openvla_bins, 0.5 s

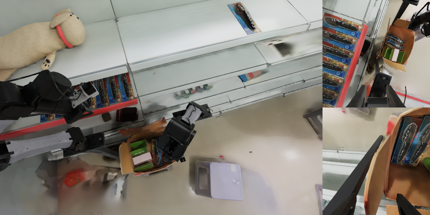R 106 225 975, 14 22 96, -95 32 6, 60. L -284 8 588, 35 12 93, 58 75 -31, 30. Camera 816, 0 -39 -92

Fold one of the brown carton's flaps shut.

85 137 116 124 119 131 167 128 128 128 128 128 128 83
